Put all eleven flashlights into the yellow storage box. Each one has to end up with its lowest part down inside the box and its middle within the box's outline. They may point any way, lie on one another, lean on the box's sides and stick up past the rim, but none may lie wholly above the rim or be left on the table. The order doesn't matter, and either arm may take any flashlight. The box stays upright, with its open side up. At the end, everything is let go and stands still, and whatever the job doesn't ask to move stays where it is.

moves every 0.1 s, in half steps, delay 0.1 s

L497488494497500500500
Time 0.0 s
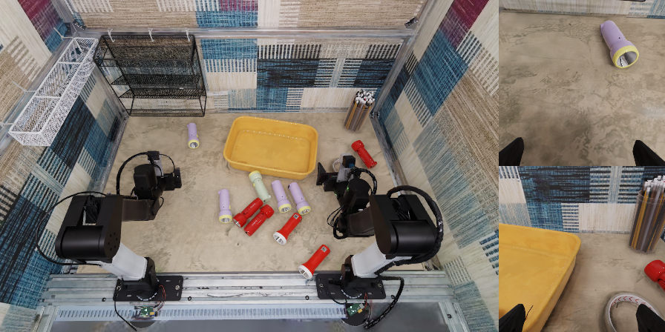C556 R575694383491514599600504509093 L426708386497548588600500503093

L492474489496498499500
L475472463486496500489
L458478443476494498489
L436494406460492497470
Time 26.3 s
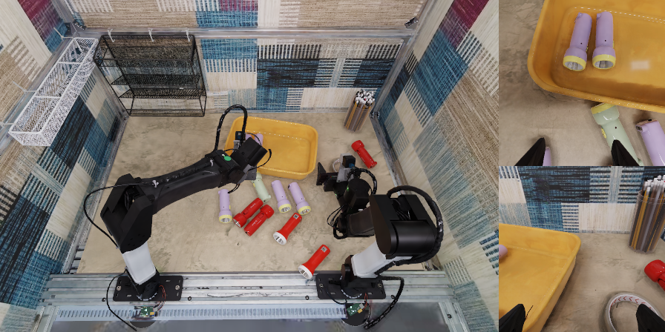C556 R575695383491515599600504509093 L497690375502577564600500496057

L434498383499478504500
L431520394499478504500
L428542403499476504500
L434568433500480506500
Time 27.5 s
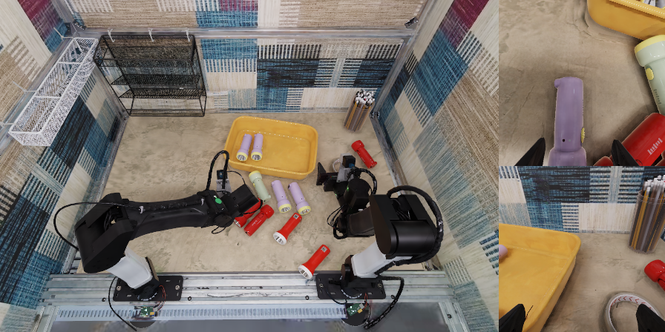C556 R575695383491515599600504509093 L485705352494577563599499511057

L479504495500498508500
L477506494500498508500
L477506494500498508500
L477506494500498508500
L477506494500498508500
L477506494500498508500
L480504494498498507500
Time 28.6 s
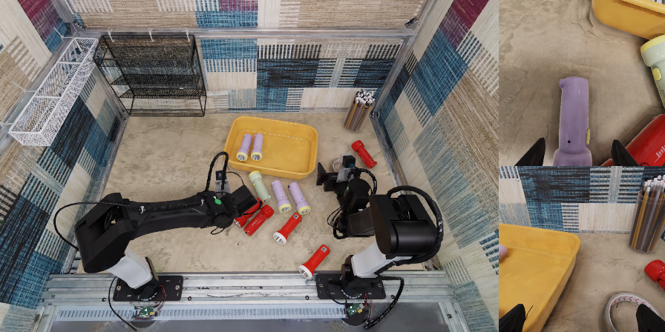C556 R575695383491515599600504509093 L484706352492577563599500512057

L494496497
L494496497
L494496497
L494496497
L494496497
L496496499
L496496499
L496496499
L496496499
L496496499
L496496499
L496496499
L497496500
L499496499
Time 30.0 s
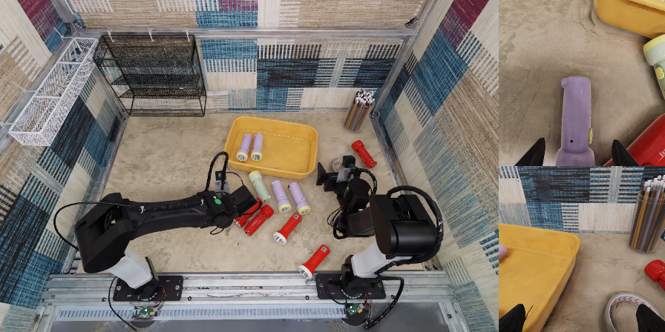C556 R575695383491515599600504509093 L483706352491577563599501512057

hold
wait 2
L497510497
L496524496
L496552507
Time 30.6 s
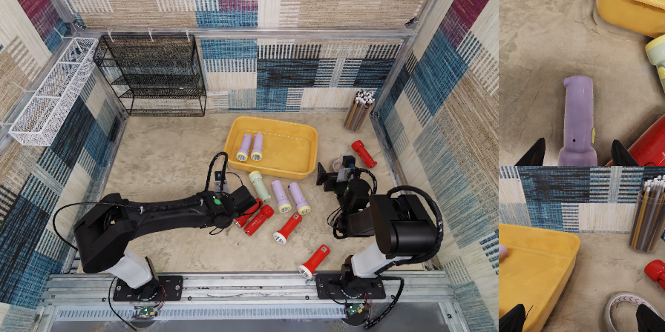C556 R575695383491515599600504509093 L482707351490577562599503512057

L501568521
L508568528
L514562528
L521544524503504494500
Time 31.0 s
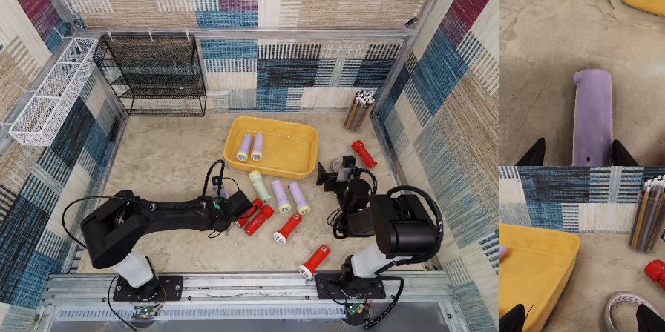C556 R575695383491515599600504509093 L479716353488578562599504514057

L520538520503504494500
L518526513501504496500
L513522504
L508518500497506500500
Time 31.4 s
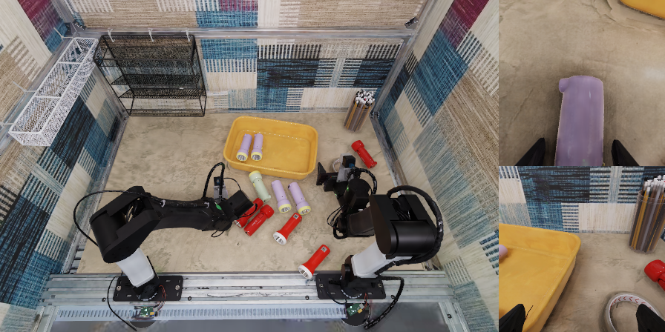C556 R575695383491515599600504509093 L481719356489576564599501515057

L506518497496506501500
L506518497496506501460
L504518496496504501460
L506518497496504501462
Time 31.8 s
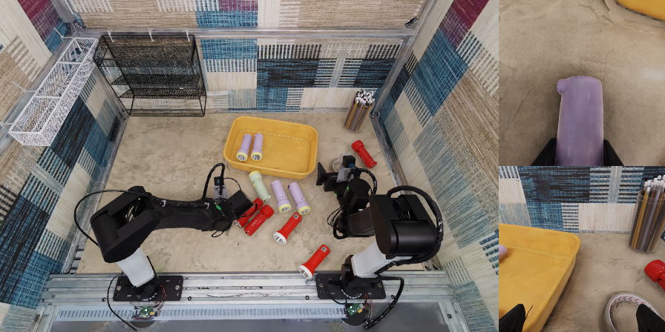C556 R575695383491515599600504509093 L481720356490576565599501515039

L504518496496504501462
L506518497496504501462
L506518497496504501490
L504518496496504501490
L506518497496504501490
L504518496496504501490
L506518497496504501490
L504518496496504501490
L506518497496504501490
L506518497496504501490
L504518496496504501490
L506518497496504501490
L506518497496504501490
L506518497496504501490
L506518497496504501490
L506504492496504501490
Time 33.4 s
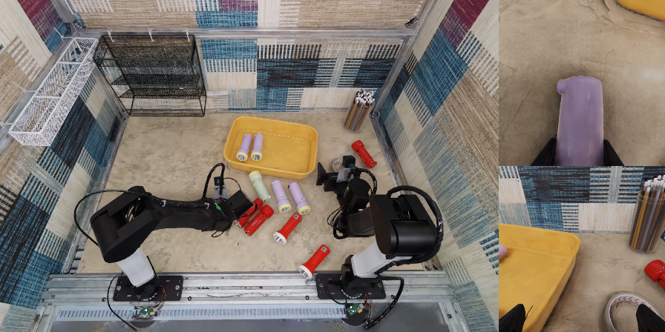C556 R575695383491515599600504509093 L481720356490576565599501515039

L506488486
L507452473500502497490
L508414465503502494490
L517374463510502487490
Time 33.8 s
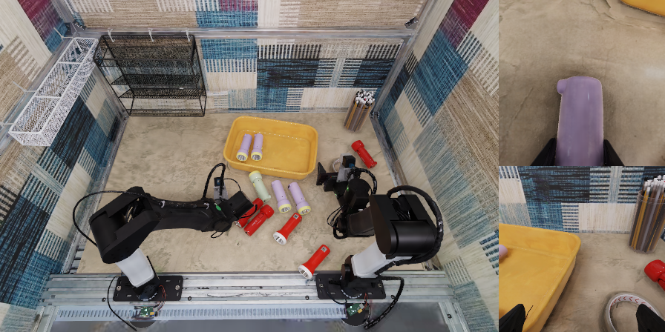C556 R575695383491515599600504509093 L480718354490576564599502513039

L522352473516500482490
L528354500519500485490
L531366520516502490490
L544396563511506497490
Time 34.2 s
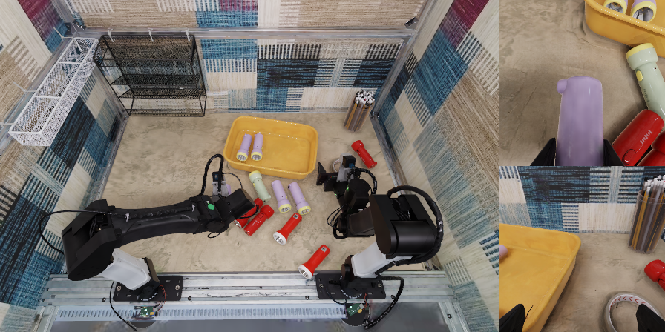C556 R575695383491515599600504509093 L485699351499573568599493510039

L558418594510512502490
L568454624507518504490
L579478635506522506490
L593482641506528500490
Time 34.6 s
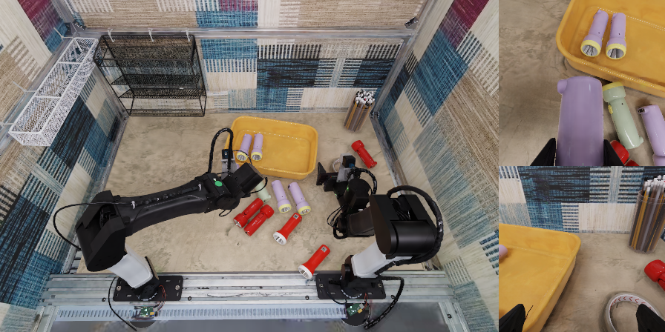C556 R575695383491515599600504509093 L493689366499571571600494508039

L604474647509530497490
L607466650510532493490
L607462650511530492490
L601466644510530493490
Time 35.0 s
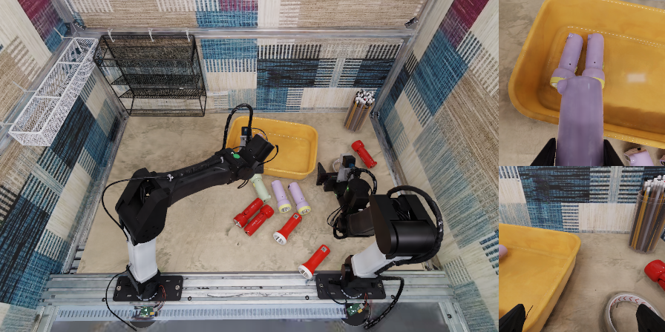C556 R575695383491515599600504509093 L505691389504571570600497498039

L599468638509530494490
L582486613506526497490
L567504589503524500490
L545540549496518504490
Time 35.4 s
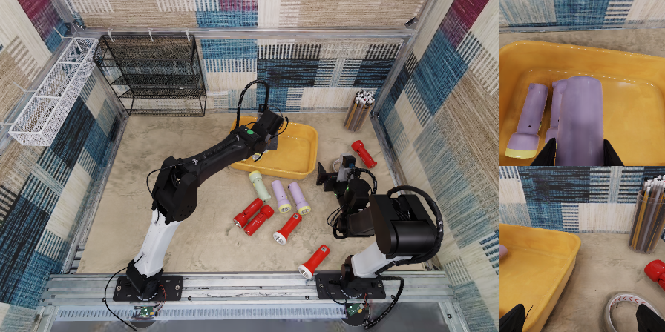C556 R575695383491515599600504509093 L518690412512568573599496487039

L532566527491514506490
L521586510489510506490
L517592506489508506490
L515578507491506503490
